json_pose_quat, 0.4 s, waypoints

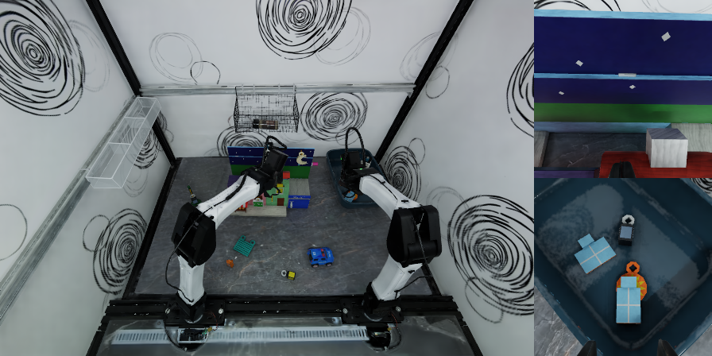R 445 -323 157, 51 -40 -76, -62 -78 0, 40. L 470 39 224, 80 -5 -60, -3 -100 4, 0. Camera -128 55 890, 64 0 -77, -1 -100 0
{"right": {"position": [0.445, -0.323, 0.157], "rotation": [0.114, 0.886, -0.309, 0.326], "gripper": 0.040}, "left": {"position": [0.470, 0.039, 0.224], "rotation": [0.023, 0.895, -0.007, 0.445], "gripper": 0.000}}

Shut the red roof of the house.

{"right": {"rotation": [0.115, 0.886, -0.309, 0.326]}, "left": {"position": [0.440, 0.039, 0.195], "rotation": [0.016, 0.900, -0.013, 0.436]}}
